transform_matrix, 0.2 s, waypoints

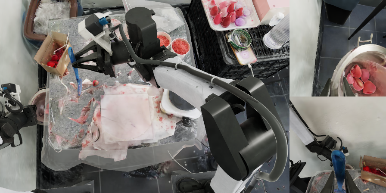R 364 123 207, -8 99 -10, 97 6 -22, 16. L 322 351 -52, 58 -6 -81, 7 -99 12, 18. Camera 118 1 682, 28 -8 -96, -10 -99 5
right matrix: 0.215 0.973 -0.083 0.364 0.118 0.058 0.991 0.123 0.969 -0.223 -0.102 0.207; gripper: 0.016
left matrix: 0.809 0.072 0.583 0.322 0.128 -0.990 -0.056 0.351 0.573 0.120 -0.811 -0.052; gripper: 0.018

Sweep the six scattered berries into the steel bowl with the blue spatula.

right matrix: 0.196 0.977 -0.081 0.363 0.078 0.067 0.995 0.073 0.978 -0.201 -0.063 0.218; gripper: 0.000
left matrix: 0.810 0.072 0.582 0.322 0.128 -0.990 -0.056 0.351 0.572 0.120 -0.811 -0.052; gripper: 0.001
